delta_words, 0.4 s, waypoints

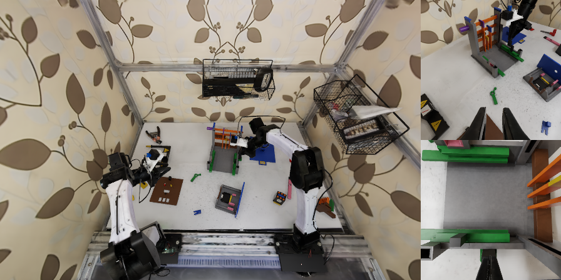R 161 797 551, -49 87 10, 17 -1 98, 0. L -192 647 376, 71 43 56, 62 0 -79, 19. Camera 889, -1 78 63, 100 1 0

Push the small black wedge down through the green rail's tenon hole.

R right 1 down 9 near 1 tipaway 0 L right 0 open 1
